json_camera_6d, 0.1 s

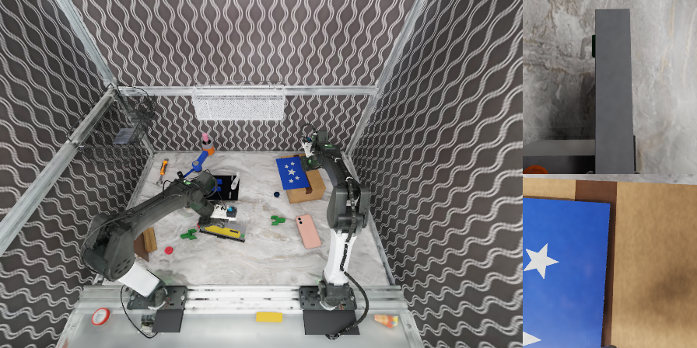R 214 -40 974, -12 15 98, 98 -16 14, 0. L -153 196 812, 45 64 62, -19 75 -63, 18. Camera 883, 1 -62 -79
{"right": {"position": [0.214, -0.040, 0.974], "rotation": [-0.182, -0.975, 0.128, 0.976, -0.163, 0.141], "gripper": 0.000}, "left": {"position": [-0.153, 0.196, 0.812], "rotation": [0.872, -0.167, -0.460, -0.189, 0.751, -0.632], "gripper": 0.018}}

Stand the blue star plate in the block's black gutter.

{"right": {"position": [0.214, -0.040, 0.974], "rotation": [-0.181, -0.975, 0.128, 0.977, -0.163, 0.141], "gripper": 0.000}, "left": {"position": [-0.142, 0.191, 0.801], "rotation": [0.808, -0.176, -0.563, -0.250, 0.762, -0.597], "gripper": 0.005}}
